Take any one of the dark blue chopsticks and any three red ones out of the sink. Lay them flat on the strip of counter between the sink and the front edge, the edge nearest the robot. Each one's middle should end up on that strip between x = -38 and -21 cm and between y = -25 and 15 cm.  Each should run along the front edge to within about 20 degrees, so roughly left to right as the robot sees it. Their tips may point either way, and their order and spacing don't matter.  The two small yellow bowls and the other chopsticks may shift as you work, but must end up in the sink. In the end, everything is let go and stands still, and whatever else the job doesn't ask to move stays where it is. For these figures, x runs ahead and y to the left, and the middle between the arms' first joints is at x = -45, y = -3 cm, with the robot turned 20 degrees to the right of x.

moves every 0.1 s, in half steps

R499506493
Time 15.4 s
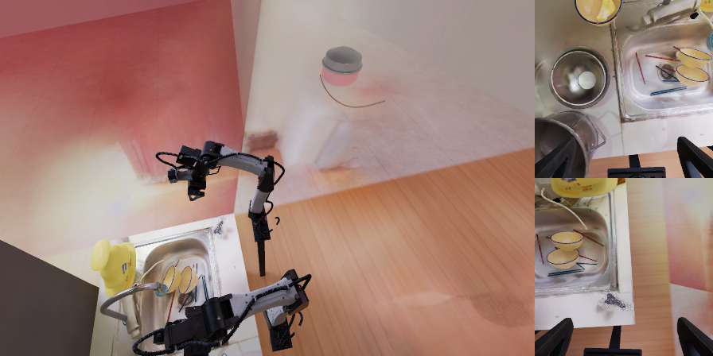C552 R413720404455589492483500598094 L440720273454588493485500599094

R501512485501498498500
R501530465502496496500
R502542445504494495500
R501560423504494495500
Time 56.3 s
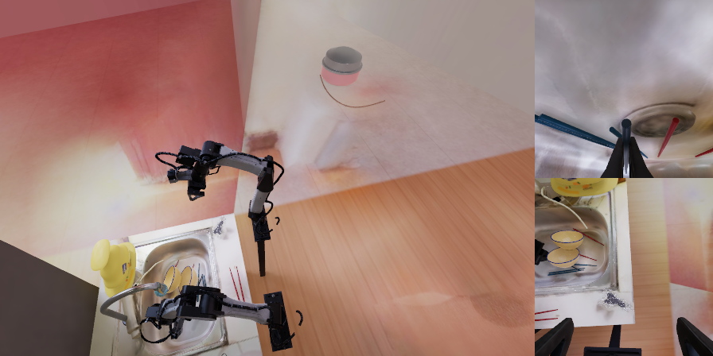C552 R413720404455589492482500598093 L406824313510595531404501526006

L499504502
L499504502
L507496499
L516488494502502501495
L533466491503504504495
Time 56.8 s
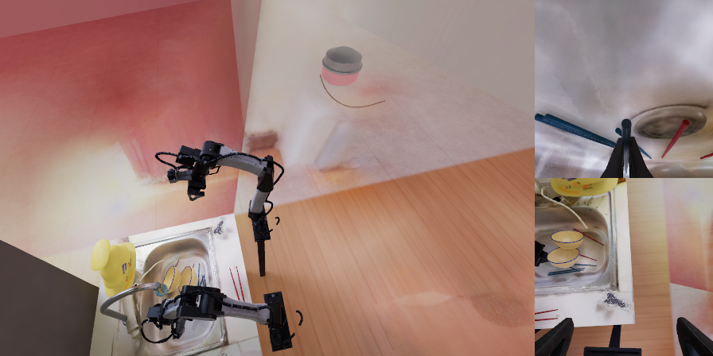C552 R413720404455589492482500598093 L408825313511594532404503526006

L536438488505506509495
L523410489504504515495
L507400490505502518495
L503404493504498515495
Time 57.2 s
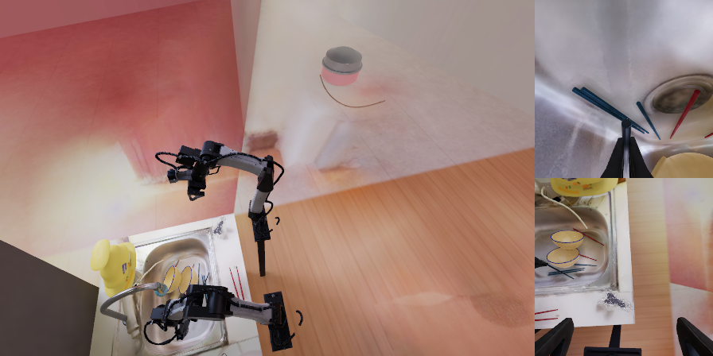C552 R413720404455589492482500598093 L415813312509594534404499527006

L511414492504496506495
L518416491502492501495
L519414487502488496495
L525408485500482496495
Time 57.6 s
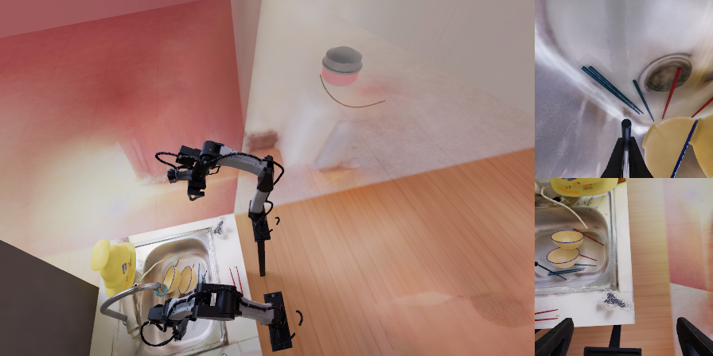C552 R413720404455589492482500598093 L416801311505594535403496525006

L528404482501478494495
L546400482499470493495
L563398479497464492495
L594408489494458488495
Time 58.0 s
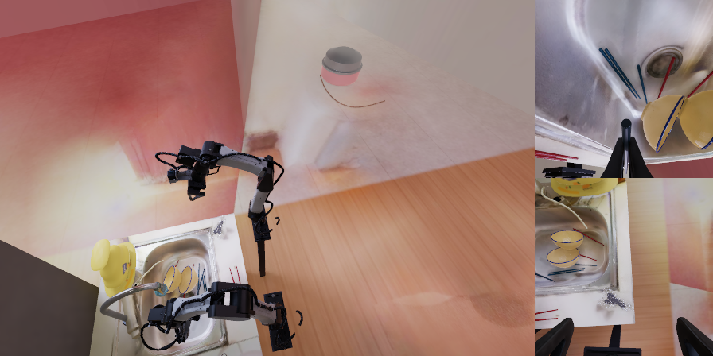C552 R413720404455589492482500598093 L422786308501594535401496513006

L613420496492456489495
L632450507490456489495
L640476513488456488495
L623512516487462490495
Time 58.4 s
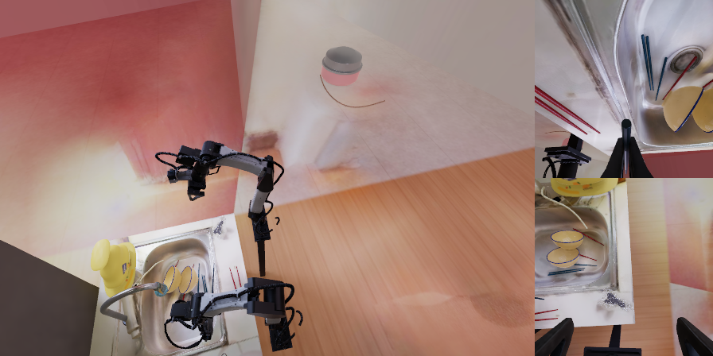C552 R413720404455589492482500598093 L443777310498594534400500493006

L602536513486464491495
L560554504486470496495
L524562496486472502495
L490554493488480507495
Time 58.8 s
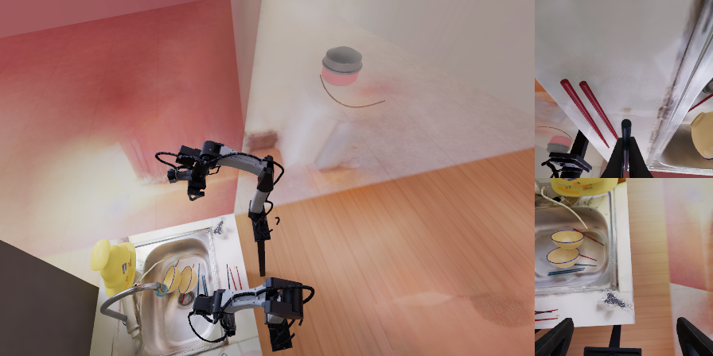C552 R413720404455589492482500598093 L458786312502595531402508481006

L475546492490488513495
L468534494491492514495
L474532494492496512495
L478526494492496507495
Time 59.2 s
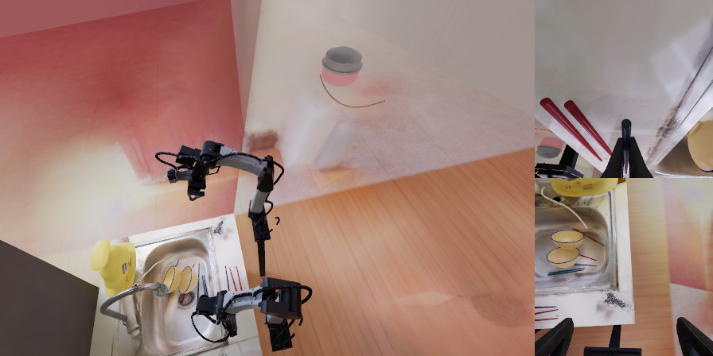C552 R413720404455589492482500598093 L457790312498595530403505477006

L481520493492498507495
L483516494493498506495
L487514494491498505495
L490512493491498505495
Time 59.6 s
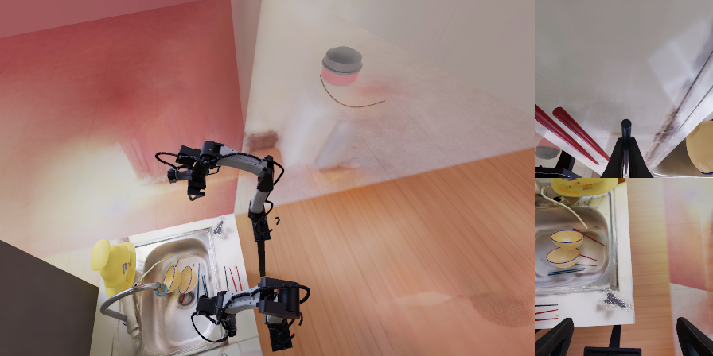C552 R413720404455589492482500598093 L456792312497595530403504477006

L490510493492498503495
L490510493492498503514
L490508493492498503511
L490508493492498503508
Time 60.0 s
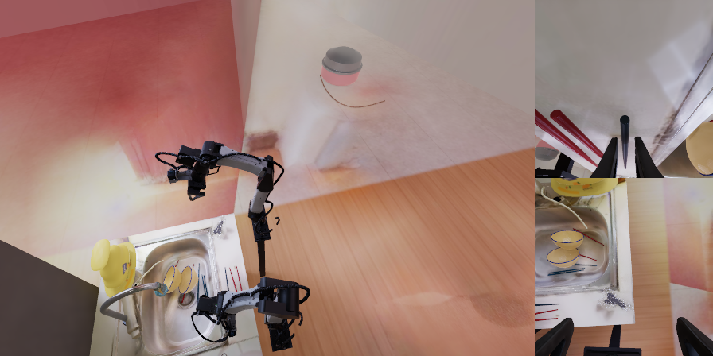C552 R413720404455589492482500598093 L456792312497595530403504477017

L492506494494500504500
L494504495
L497502496
L497502496
L499502497
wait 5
L501502498
hold
L501492498
L502480496
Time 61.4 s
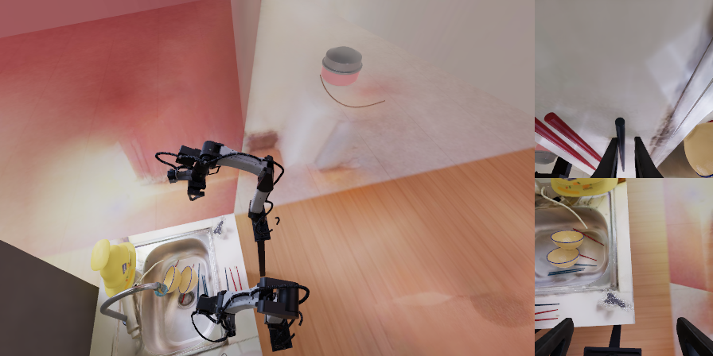C552 R413720404455589492482500598093 L455793312496596528403502477016

L490454498498502499500
L479428499500506500500
L445412500505512503500
L423412499511518505500
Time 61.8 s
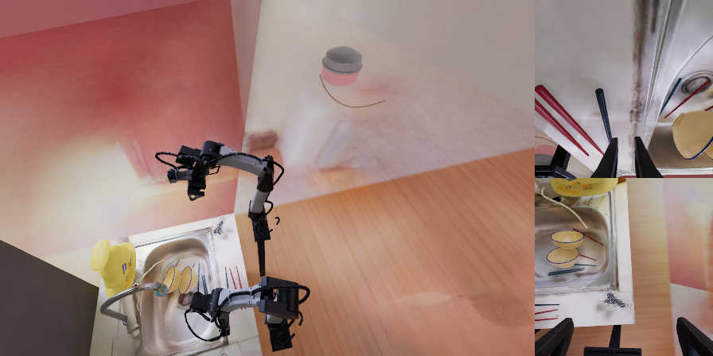C552 R413720404455589492482500598093 L448784311493596526402499479016

L399448494517524501508
L385482490521528499508
L381514499527530499512
L382528511531532506508
